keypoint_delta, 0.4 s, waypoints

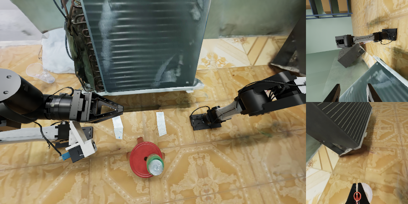R 785 361 261, 79 45 43, 38 19 -90, 5. L -69 292 76, 98 20 2, -20 98 9, 41. Camera 696, 7 94 33, 100 -7 0

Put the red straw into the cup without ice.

R508508497506503487501500494 L500500500499505500501496500
